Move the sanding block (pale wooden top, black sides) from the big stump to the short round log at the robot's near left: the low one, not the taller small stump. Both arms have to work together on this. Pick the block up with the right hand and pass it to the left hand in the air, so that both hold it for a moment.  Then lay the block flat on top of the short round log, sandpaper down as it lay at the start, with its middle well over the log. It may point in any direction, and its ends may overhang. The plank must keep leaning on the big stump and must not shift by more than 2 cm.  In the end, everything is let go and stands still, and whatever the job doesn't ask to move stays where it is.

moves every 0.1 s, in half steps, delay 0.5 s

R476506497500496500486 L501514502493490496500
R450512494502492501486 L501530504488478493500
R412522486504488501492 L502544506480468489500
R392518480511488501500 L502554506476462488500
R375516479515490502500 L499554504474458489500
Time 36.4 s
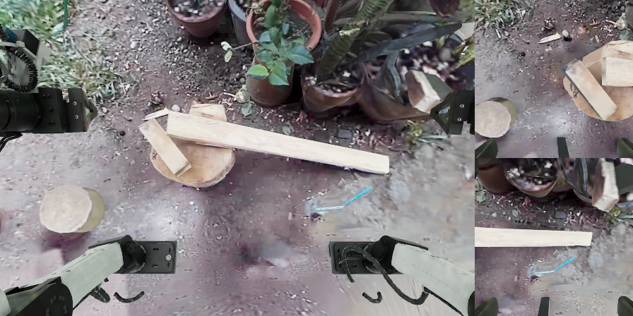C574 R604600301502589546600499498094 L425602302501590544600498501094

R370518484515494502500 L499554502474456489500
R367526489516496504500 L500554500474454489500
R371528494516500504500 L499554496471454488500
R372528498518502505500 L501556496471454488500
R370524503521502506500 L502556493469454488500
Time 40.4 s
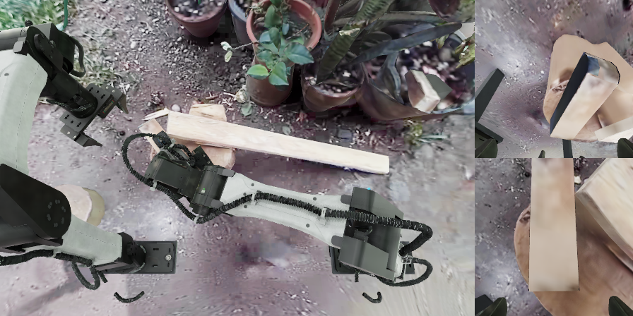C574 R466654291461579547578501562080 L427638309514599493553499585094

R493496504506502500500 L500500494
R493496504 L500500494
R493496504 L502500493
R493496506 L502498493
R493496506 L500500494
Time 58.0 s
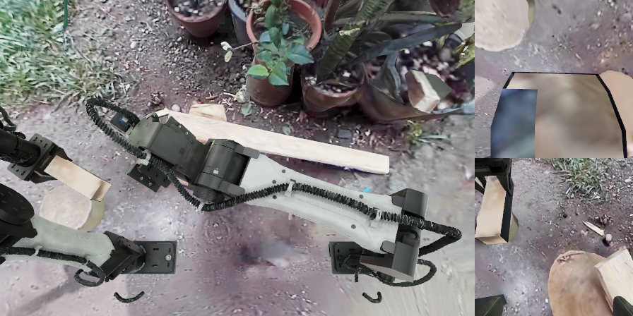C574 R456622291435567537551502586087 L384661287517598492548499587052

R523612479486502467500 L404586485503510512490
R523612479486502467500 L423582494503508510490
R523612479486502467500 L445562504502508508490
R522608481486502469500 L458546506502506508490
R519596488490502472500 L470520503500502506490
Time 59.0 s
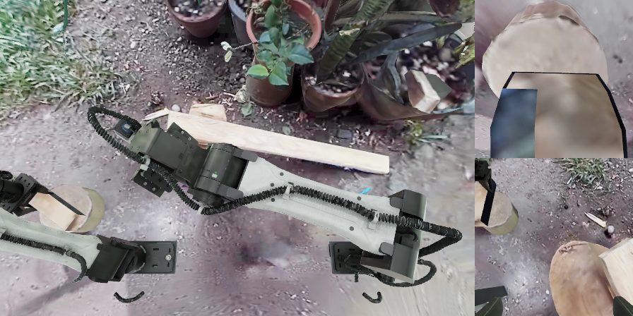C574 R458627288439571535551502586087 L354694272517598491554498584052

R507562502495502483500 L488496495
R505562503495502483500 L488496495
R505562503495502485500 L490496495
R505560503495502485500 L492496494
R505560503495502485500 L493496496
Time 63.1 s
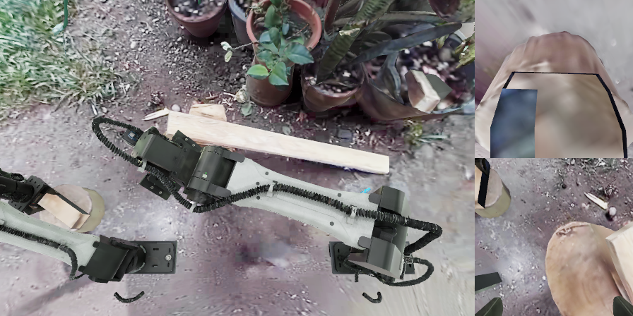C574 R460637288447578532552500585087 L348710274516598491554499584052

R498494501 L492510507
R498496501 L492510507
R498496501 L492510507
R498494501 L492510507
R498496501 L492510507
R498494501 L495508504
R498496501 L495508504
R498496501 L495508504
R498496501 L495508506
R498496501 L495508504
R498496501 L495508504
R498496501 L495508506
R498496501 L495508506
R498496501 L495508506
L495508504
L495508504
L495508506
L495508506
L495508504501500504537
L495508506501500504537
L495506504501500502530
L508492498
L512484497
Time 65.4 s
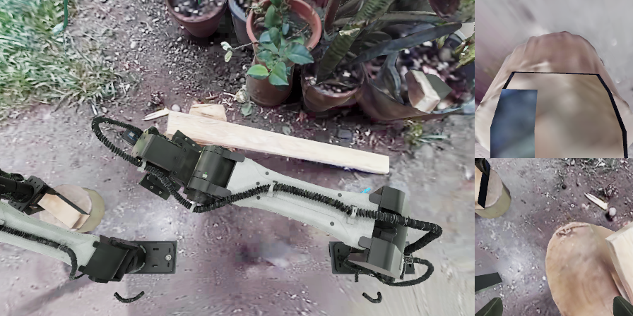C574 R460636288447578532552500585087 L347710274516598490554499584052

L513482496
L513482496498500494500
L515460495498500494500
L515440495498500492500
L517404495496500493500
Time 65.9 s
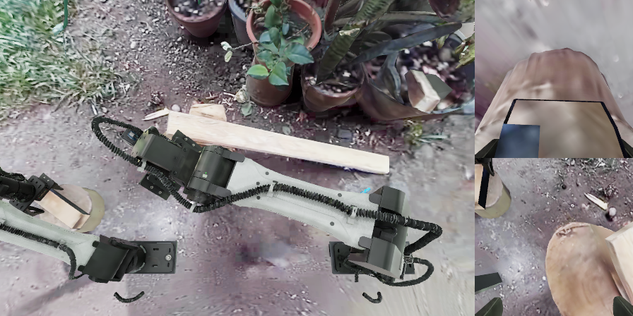C574 R459636288447578532552500585087 L345714275512599492554500584087

L517366495498500492500
L513330496
L508306498500500500500
L512322497
L526350490
L533416486495500489500
L535468485494500485500
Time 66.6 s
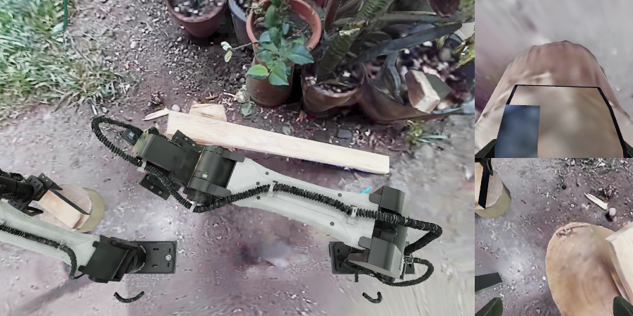C574 R459636288447578532552500585087 L346709274514599492554500584087

L532478488494500487500
L528476490495500489500
L528476490495500489500
L528476490495500489500
L528476490495500489500
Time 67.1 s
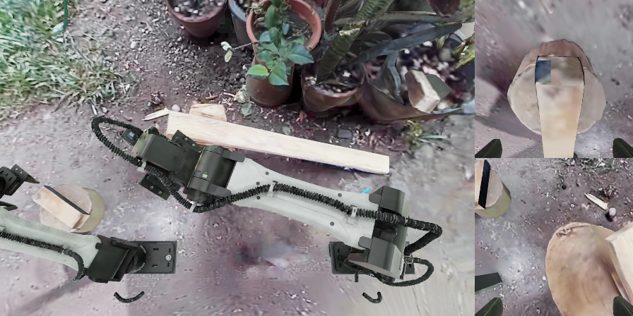C574 R459636288447578532552500585087 L342690276509599494554500584087

L528476490495500489500
L526478490495500491500
L522480491496500493500
L515480494
L513480494
L511480495
L512482497
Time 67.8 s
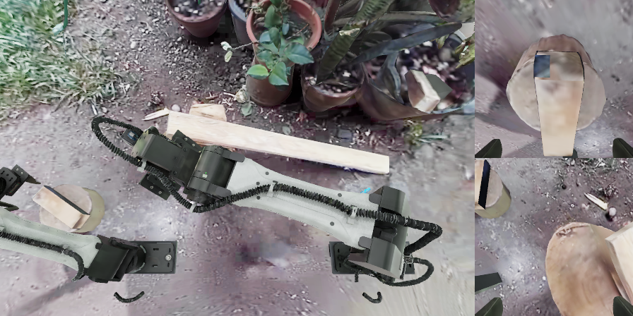C574 R459636288447578532552500585087 L344689275511599493554500584087

L510482497
L509482495
L509482495
L509482495
L510482497
L509482495
L507482496
L505482496
L506482498
L506482498
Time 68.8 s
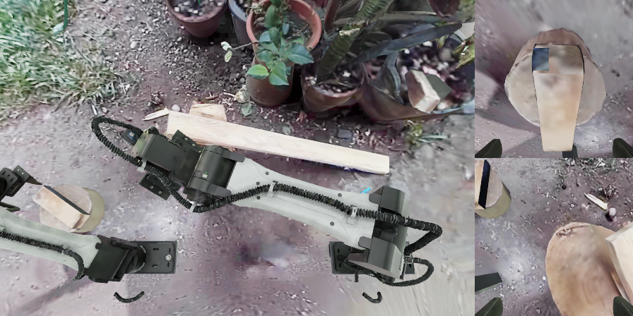C574 R459636288447578532552500585087 L345689275513599492554500584087

L506482498
L503482497
L501484498
L501484498
L502484499
L502484499
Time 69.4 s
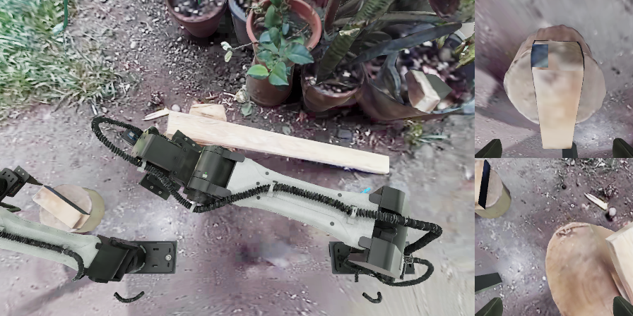C574 R459636288447578532552500585087 L345689274514599491554500584087

L502484499
L501484498
L501484498
L501484498
L502484499
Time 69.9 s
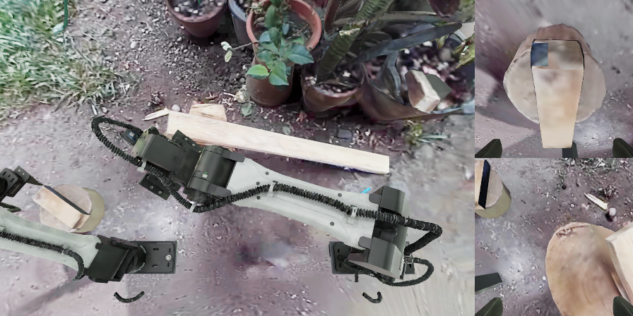C574 R459636288447578532552500585087 L346689274515599491554500584087

L502484499
L502484499
L501484498
L499484498
L501484498
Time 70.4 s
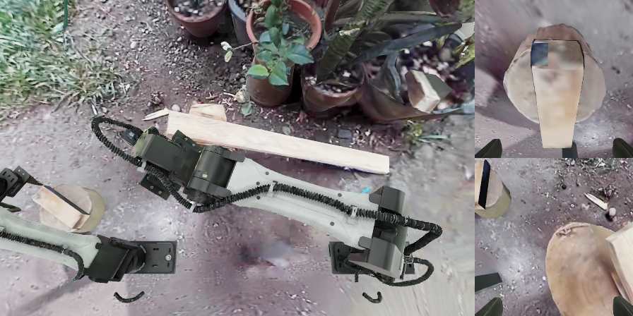C574 R459636288447578532552500585087 L346689274515598491554500584087

L500484500
L500484500
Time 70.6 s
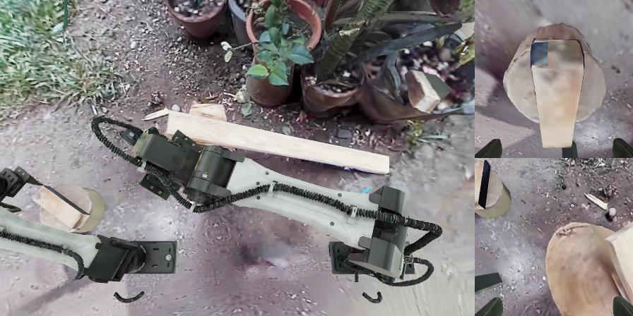C574 R459636288447578533552500585087 L346689274515598491554500584087

done
